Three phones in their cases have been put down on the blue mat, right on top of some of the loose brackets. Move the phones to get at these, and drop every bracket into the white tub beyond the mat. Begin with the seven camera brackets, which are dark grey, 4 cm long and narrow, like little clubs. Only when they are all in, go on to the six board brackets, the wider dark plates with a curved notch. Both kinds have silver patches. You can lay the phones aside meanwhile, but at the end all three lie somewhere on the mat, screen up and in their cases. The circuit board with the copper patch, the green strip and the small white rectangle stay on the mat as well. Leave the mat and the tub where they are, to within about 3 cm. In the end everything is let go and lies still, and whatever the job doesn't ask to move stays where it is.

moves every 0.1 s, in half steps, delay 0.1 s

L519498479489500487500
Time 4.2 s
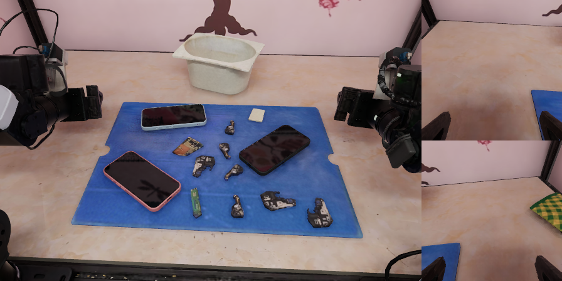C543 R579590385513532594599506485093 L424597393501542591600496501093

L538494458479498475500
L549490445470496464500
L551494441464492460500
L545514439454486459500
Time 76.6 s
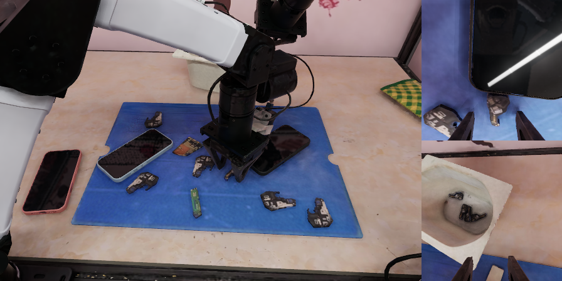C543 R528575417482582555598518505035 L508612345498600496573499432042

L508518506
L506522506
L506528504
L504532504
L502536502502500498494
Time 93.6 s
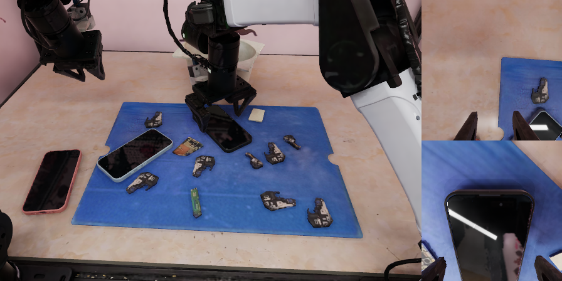C543 R501608383501600502584498555092 L436584390507591540600492502035

R503484482492498496500
R501484484492498496500
R497482486494498498500
R497484488494498498500
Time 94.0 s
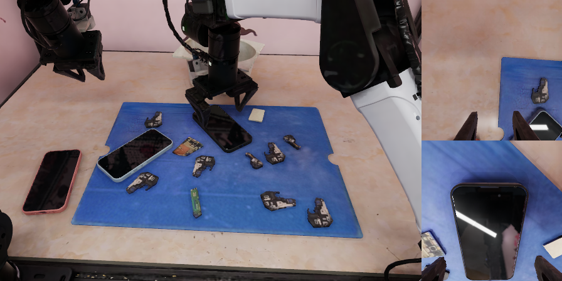C543 R502604382502600501584497555092 L436584390507591540600492502035

R499490486494498496500
R499490486494498496500
R497492488494498498500
R499498488494498496500
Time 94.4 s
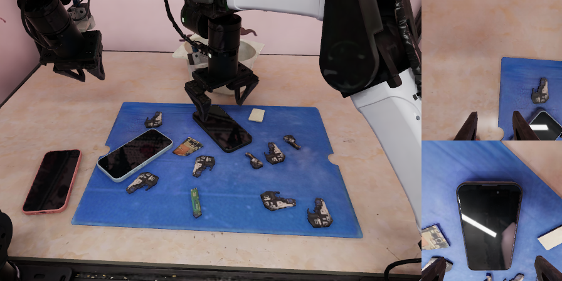C543 R502600382502600501584497555092 L436584390507591540600492502035

R497504488494498498500
R497510488492498496500
R497512488494498498500
R497512490494498498500
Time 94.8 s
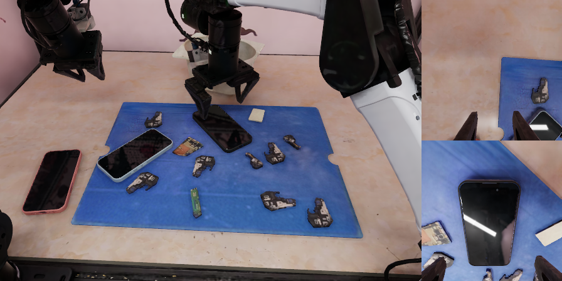C543 R502599382502600501583497555092 L436584390507591540600492502035

R497514488494498498500
R497514490494500498500
R497512490494500498500
R498510492
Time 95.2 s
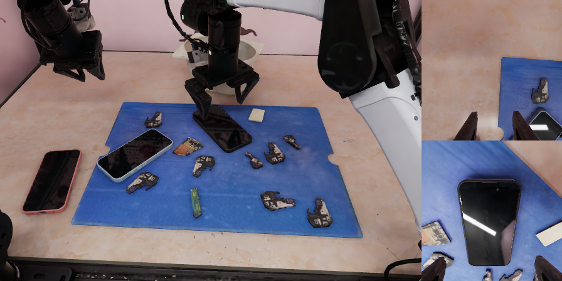C543 R502600382503600500583497555092 L436584390507591540600492502035

R498502496
R496496498
R496494498
R496496500
R496496500
R498496502
R498494502
R498496502
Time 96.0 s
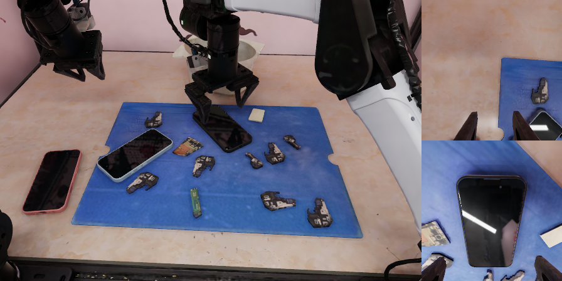C543 R502601381504600498583498555092 L436584390507591540600492502035

hold
hold
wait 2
R526486503504504502500 L527498488498514504500
R552474505506510504500 L553498479496528506500
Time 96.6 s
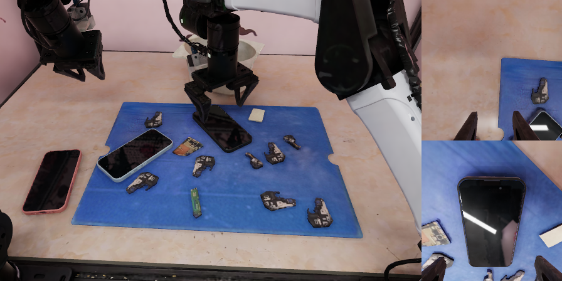C543 R502601381504600499583498555092 L436584390507591540600492502035

R576464506510516507500 L574502468494540506500
R585442519521520513500 L586508459490548509500
R586432531527522516500 L584514455491550511520
R580438532531522516500 L581518453489554513520
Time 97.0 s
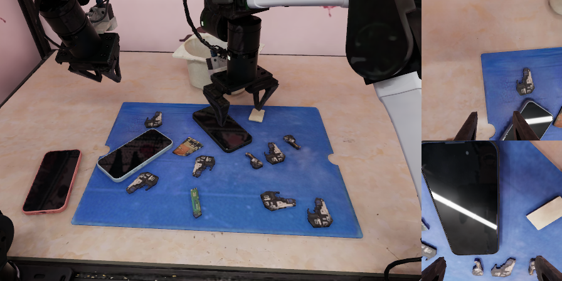C543 R514599379504600497587498549092 L447584387512592538598494483039

R578452528529522516500 L581522453489556513510
R579462524529522514500 L577526454487556513500
R582462527531522512500 L576528458487556513500
R582460529533524512500 L576532460485556513500
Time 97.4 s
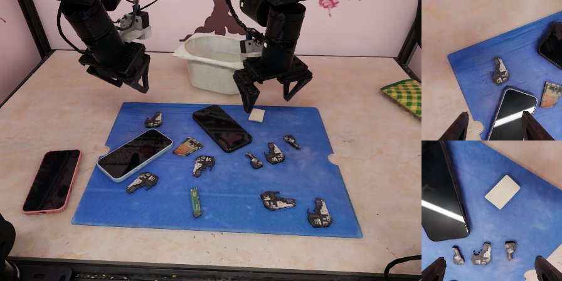C543 R528594380499600506592498539092 L461585380516593533591499458054

R584458529533524512500 L578532464487558513500
R586460529533524512500 L578530466487558513500
R588464529533526510500 L578528464489558513500
R586466527533526508500 L578528464489558513500
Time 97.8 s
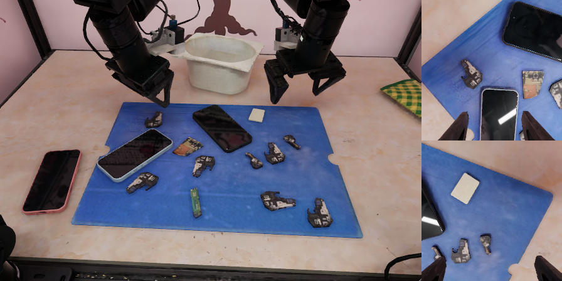C543 R542590382496599517597499526092 L473589374519595524575502434054

R586468527532526506500 L576530462489558513500
R586470527530526506500 L576530462487558515500
R590472527530526504500 L576532460487558515500
R592476527530526502500 L578534458487558515500
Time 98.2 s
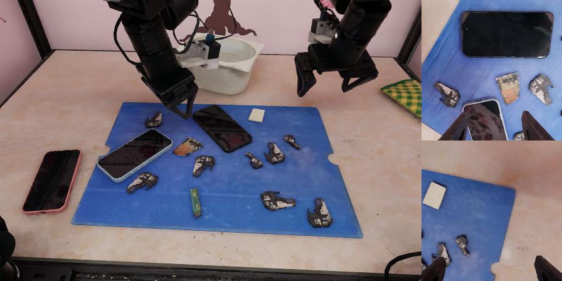C543 R556587383497596526599500512092 L485591369520597517554504416054

R571478522526522501500 L577536454487558513500
R553480521522516501500 L577538454487558513500
R529480520520508501500 L575538454487556513500
R519482517516506499500 L575540452487556513500
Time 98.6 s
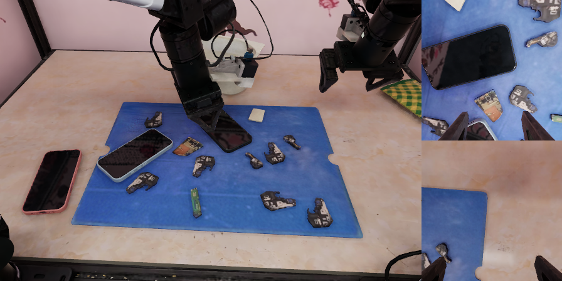C543 R567586385499595532600500501092 L498595364519598509528504404054

R513482513514504499500 L573540452487552513500
R511482511514504499500 L565540452489546513500
R511482511514502499500 L546536459489536513500
R511482511514502499500 L534536464489528511500
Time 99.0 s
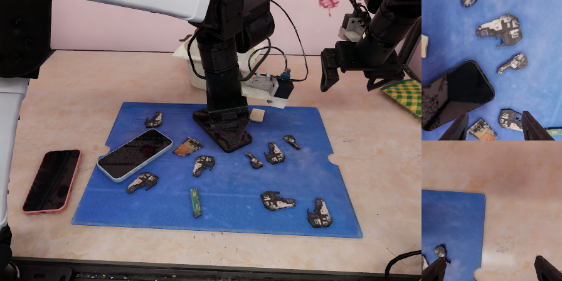C543 R567586385500594533600500501092 L510598359517598504503503400054

R509484510512502499500 L526534470489522511500
R506488508508502500500 L524534473488518509500
R502496506 L522534471488516509500
L518532471488514509500
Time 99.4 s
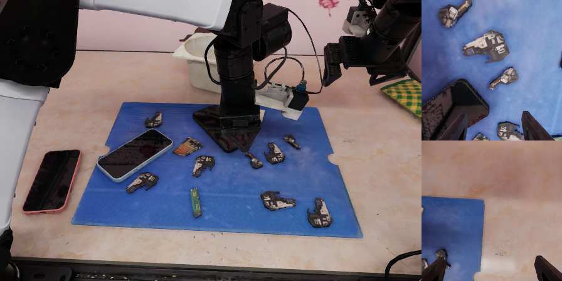C543 R568584387500592539600501500092 L515600356516599502493503400054

R502504500 L516530473490514509500
R502504498 L515530475490512509500
R502504498 L513530475490512509500
L513530477490510509500
